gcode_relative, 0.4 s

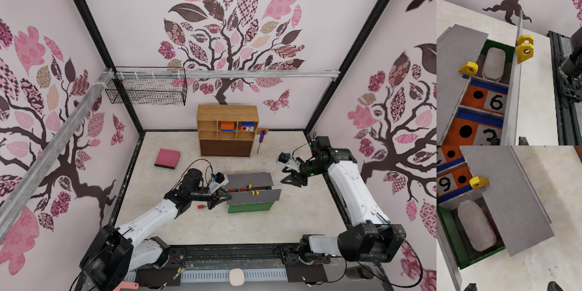R 261 -224 225, 21 53 -82, 93 -36 0, 52. L 196 19 183, 7 -94 -35, -95 -17 26, 14. Camera -112 77 890, 64 -2 -77, -2 -100 1

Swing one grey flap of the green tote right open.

T1 G91 G1 X0.0 Y0.0 Z0.0 A0.0 B0.0 C0.0 S51.7
T2 G91 G1 X-34.5 Y-3.8 Z-6.1 A3.6 B-25.2 C-9.7 S21.1
